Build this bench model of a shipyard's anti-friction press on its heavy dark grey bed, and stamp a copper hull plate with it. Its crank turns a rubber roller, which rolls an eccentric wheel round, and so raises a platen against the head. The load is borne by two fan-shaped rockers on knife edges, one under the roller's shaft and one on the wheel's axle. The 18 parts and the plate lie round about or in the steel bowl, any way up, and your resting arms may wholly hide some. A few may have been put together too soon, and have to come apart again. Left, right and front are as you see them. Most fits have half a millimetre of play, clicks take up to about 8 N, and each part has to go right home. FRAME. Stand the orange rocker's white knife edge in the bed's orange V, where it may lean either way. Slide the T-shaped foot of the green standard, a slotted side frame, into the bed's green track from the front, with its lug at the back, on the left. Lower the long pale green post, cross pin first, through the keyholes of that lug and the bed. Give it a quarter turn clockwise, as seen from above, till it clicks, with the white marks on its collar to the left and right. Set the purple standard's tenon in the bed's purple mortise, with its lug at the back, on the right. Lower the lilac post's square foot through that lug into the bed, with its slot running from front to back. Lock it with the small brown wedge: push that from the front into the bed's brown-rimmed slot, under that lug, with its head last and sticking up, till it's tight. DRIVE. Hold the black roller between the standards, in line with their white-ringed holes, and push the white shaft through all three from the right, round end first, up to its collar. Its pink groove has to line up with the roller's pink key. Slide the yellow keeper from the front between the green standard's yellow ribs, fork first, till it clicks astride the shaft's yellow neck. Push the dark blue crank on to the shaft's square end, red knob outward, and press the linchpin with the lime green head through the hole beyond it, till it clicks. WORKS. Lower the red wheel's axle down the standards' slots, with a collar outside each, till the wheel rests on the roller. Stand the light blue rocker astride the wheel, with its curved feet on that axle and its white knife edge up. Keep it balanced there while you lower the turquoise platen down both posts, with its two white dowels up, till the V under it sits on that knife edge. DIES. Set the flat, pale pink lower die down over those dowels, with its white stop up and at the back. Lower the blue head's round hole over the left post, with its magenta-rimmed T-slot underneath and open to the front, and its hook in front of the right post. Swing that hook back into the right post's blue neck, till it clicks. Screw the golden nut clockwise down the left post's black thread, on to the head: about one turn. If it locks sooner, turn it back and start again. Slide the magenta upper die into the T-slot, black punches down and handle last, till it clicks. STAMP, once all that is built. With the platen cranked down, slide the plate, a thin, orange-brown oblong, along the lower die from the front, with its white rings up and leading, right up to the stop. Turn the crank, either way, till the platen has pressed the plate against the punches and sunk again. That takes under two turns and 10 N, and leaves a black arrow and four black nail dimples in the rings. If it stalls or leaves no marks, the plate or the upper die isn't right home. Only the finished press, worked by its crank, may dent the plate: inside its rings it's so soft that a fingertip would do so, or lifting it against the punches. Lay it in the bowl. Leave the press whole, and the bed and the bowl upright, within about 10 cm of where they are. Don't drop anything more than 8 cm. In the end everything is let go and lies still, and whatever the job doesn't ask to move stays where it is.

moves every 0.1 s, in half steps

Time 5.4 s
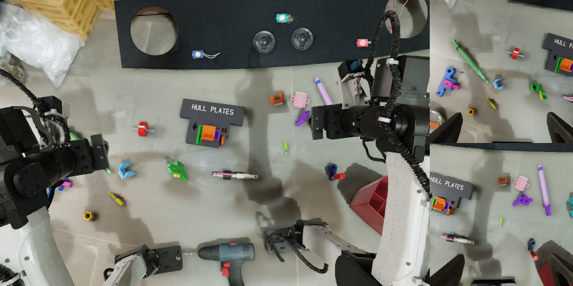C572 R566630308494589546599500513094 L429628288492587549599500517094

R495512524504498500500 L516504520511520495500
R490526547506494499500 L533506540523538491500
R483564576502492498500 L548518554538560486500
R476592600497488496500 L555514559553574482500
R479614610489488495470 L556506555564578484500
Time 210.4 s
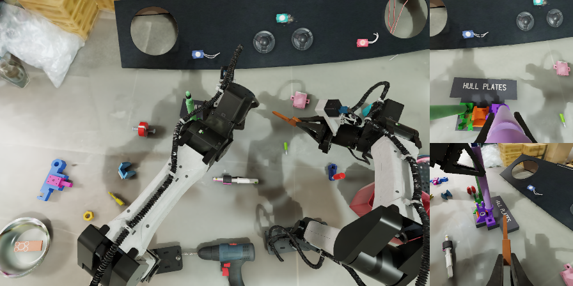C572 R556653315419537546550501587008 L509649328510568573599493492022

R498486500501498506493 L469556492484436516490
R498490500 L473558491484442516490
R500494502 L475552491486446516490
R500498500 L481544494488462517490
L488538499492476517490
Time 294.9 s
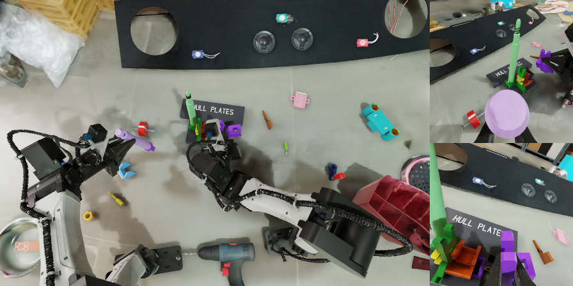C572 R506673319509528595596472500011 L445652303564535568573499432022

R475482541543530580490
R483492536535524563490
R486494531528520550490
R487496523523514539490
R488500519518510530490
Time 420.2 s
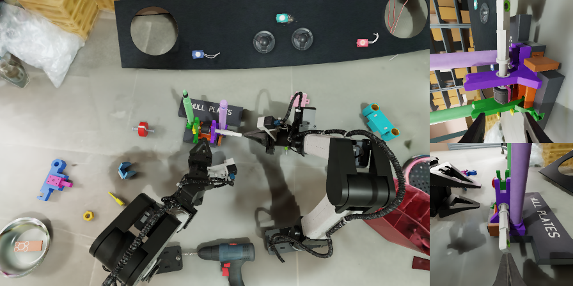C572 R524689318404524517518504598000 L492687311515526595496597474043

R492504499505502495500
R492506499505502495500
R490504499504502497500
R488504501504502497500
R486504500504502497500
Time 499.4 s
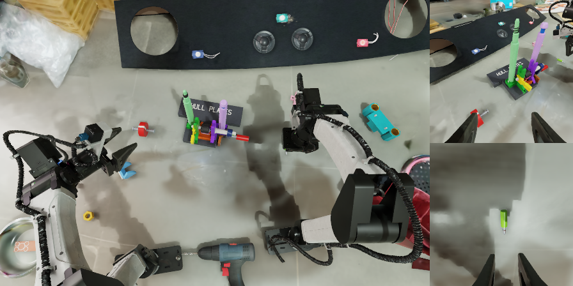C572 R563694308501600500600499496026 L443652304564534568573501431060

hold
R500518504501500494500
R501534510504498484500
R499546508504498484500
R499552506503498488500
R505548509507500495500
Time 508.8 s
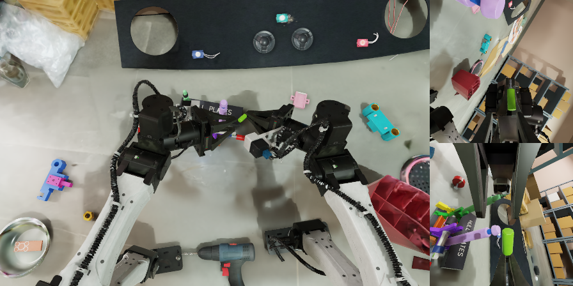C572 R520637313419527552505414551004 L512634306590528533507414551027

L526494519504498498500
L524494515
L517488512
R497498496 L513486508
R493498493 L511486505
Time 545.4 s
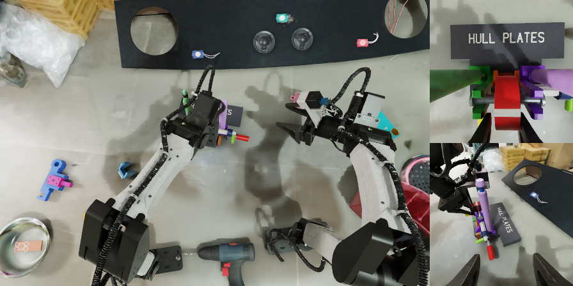C572 R546652320418535545549501587059 L490680319505591541598503482029

L505398495519500492500
L509408507521500491500
L510424513519500492500
L510436513517500494500
L510440513517500494500
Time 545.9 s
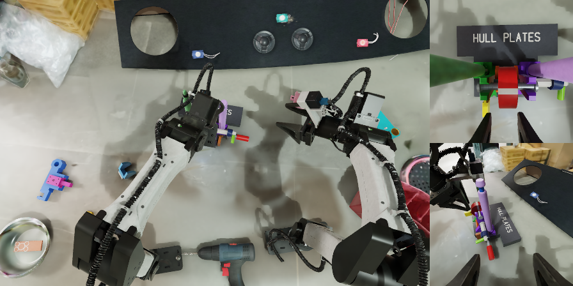C572 R546652320418535545549501587059 L490675317506591542598503482029

L510440515517500494500
L510440515517500494500
L508444513517498494500
L503460508513498495500
L499480506506498499500
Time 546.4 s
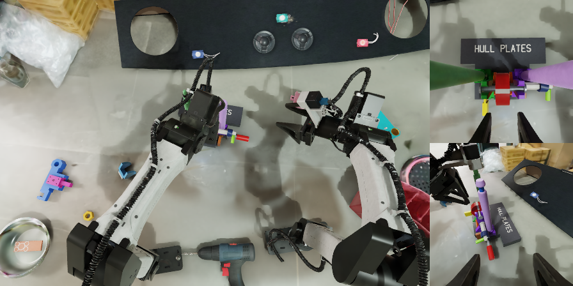C572 R546652320418535545549501587059 L491667319509587548598501481029

L497498506
L499504506
L498508504
L500508502
L500508502
L500508502
L500508502
L500508502
L500508502
L500508502
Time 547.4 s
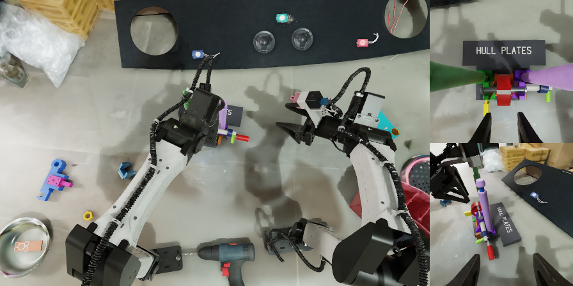C572 R546652320418535545549501587059 L491667319508587549598501482029

L500506502
L500504502
hold
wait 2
R503498474496506502500 L505478489501508494500
R508496449489510505500 L509458479501516488500
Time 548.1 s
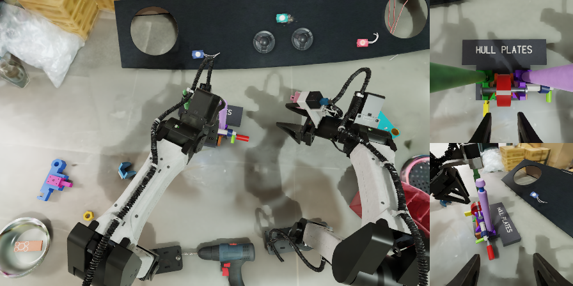C572 R546652319418535546549501587059 L491667319508587548598501482029

R506490400489518505500 L488416470513524473500
R498482365489522505500 L462374461527532461500
R459482358496504502500 L418356460548530457531
R425484370500484500500 L400366462561530459531
R393504402500456500505 L393398465574532471517
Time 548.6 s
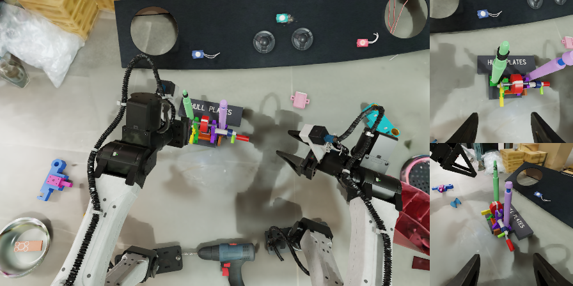C572 R541646296420534550552498585060 L473647314527571565596486476059

R376516422498438498505 L395414471583532482500
R372524446499430494500 L393422469589530499500
R373528464501430490500 L391418469595528514500
R369530484506432485500 L392424463589522527500
R363524499514434484500 L392434459580516536500
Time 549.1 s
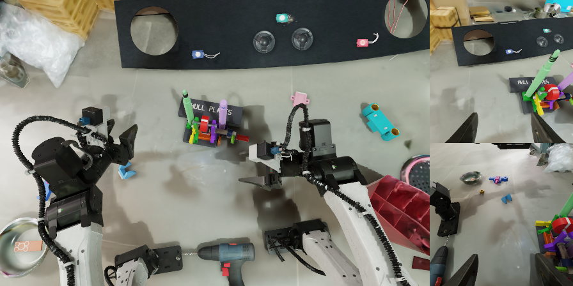C572 R513653282408539499502507600063 L441640308524538589597496475059

R356518511520440484500 L412444459562510536500
R353520514524446485500 L428454459546506534500
R353528518524454485500 L458462465533504526500
R354534523524460487500 L478472469522504521500
R354540526522466489500 L503482478514508514500
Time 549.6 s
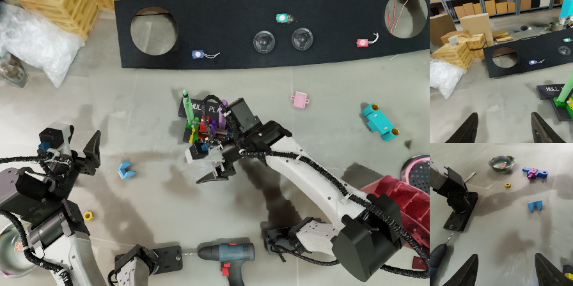C572 R483660282420550466465507593063 L422636302513523596598512484059

R353542528521470491500 L516488486511510511500
R353548532521474492500 L524490489511512509500
R355552533519476496500 L523490491509512509500
R361564535514480500500 L523490491509512509500
R367574536510484501500 L521492491509512507500
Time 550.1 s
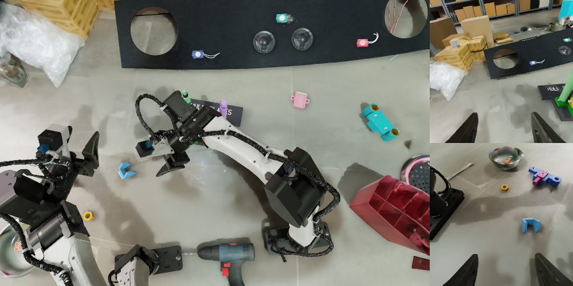C572 R453670288429555456449503586063 L423635302514521597597514483059

R380590540508488501500 L519494490507510507500
R390600543508492503500 L511496493505506505500
R420602545508496503500 L504496497
R442598543510500503500
R468576532508500503500
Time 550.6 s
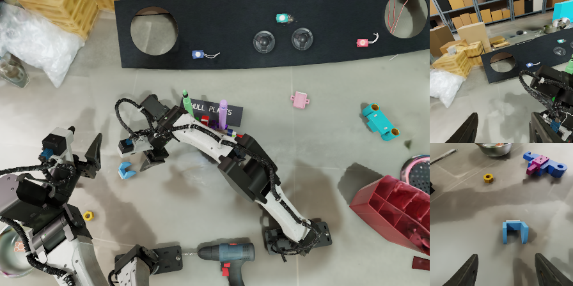C572 R437690295432557453446505584063 L425634301518518597596518479059

R481556526508502503500 L498504500
R488530519507500505500 L498504500
R486516514509500507500
R488514513509500505500
R489514511507500505500
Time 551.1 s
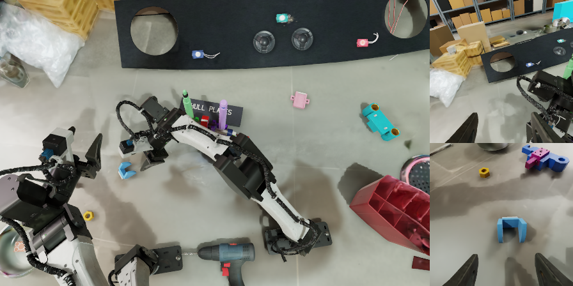C572 R436693296432556453446504584063 L425634301518518597596518479059

R491516509508500503500
R491516509508500503500
R493516507
R495514505
R498510502
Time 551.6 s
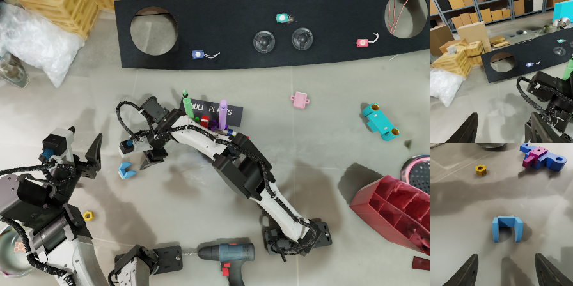C572 R435695297431557455446501584063 L425634301518518597596518479059

R500504502
hold
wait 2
R485508492
R469516486
R465522486
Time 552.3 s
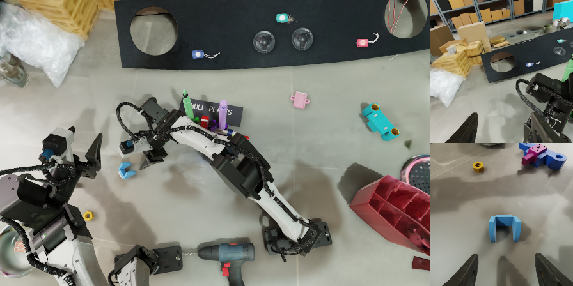C572 R434697298431557456446499584063 L425634301518518597596518479059

R462522477
R465516476
R464510480
R468508484
R472510484496502502500
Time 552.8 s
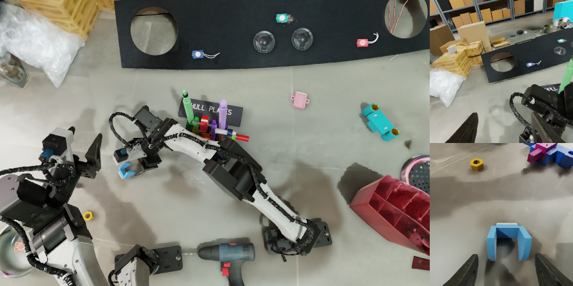C572 R429702293432558455444499583063 L425634301517519597596518480059

R479504489
R487500494
R490494497
R490490497
R490490497
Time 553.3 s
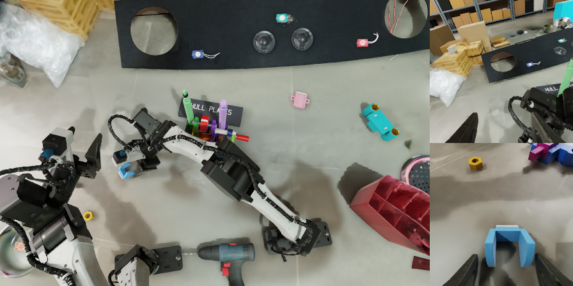C572 R428704293432557455445500583063 L425634301517519597596518480059

R492490497
R493492495
R495494495
R497496494
R498496496
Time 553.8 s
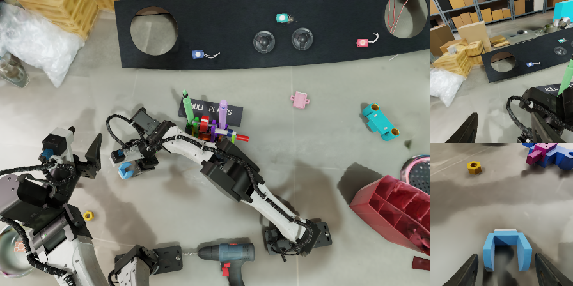C572 R427703292431557455445500584063 L425634301517519597596518480059

hold
hold
hold
R502500500500500500460
R502500500500500500460
R502500500500500500460
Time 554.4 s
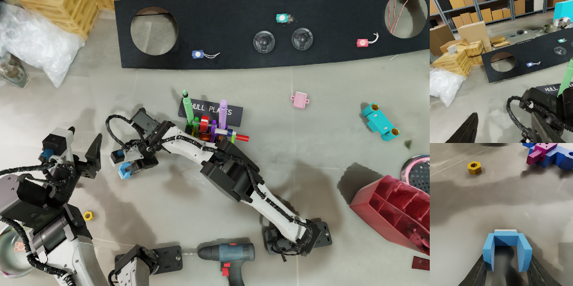C572 R426703292431557455445500584043 L425634301517519597596518480059

R502500500500500500460
R502500500500500500460
R502500500500500500460
R504492497498500498490
R509484495497500496490
R509462495
R509440495
R504424497500500498490
R500412502502500502490
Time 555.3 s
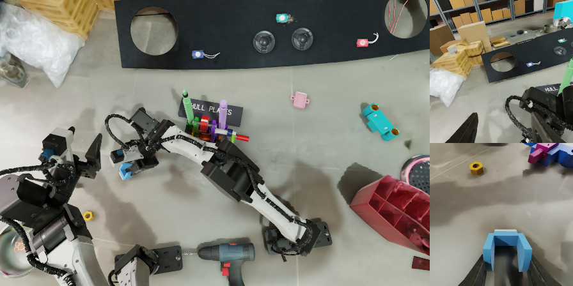C572 R427702292433558454446504584043 L425634301517519597596518480059

R498416504503500504490
R498422502505500507490
R500430500505500507490
R500436500503500504490
R500440500
